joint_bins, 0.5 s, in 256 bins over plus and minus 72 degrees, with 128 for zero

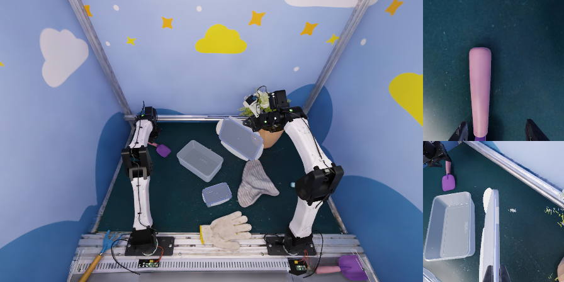R joints 12 110 120 -58 -32 -21, 462 -120 300, 45 61 -65, 73 -67 -12, 1. L joints 6 145 138 -63 -10 -54, 560 394 67, 31 21 -93, 86 -47 18, 50. Camera -124 52 876, 64 -1 -77, 0 -100 1

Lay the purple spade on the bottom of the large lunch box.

128 128 128 128 128 128 0 127 136 132 127 124 128 138
